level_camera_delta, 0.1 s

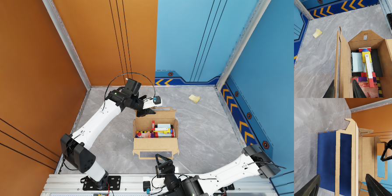R 42 695 192, -47 35 81, -2 -92 39, 78. L 28 597 426, 73 66 14, -2 24 -97, 27. Camera 875, -1 76 65, 100 1 0

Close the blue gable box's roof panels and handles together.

R500500500500500500501 L498499486499497502492
